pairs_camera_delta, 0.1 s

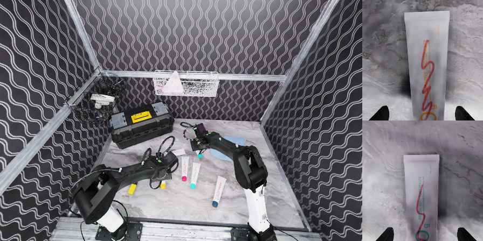R 109 166 951, -11 30 95, 97 -17 16, 65. L -115 309 819, -10 44 89, 98 -9 16, 65. Camera 838, 1 -70 -71

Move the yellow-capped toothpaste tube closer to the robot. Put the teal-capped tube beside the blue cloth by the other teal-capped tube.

R: position x=-1 y=+20 z=+18 rotation rx=+0.1 ry=-0.4 rz=-0.3 grip=-1 | L: position x=+3 y=+8 z=+17 rotation rx=+1.9 ry=+0.4 rz=-0.9 grip=-1
